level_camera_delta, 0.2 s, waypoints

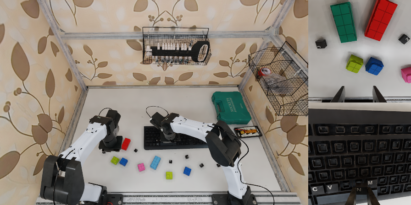R 86 868 432, 14 97 21, 99 -14 1, 14. L -209 801 341, 0 100 -2, 100 0 -1, 36. Camera 905, -1 78 63, 100 1 0

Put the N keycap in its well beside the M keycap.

R500506500500500499494 L499500500501499500499
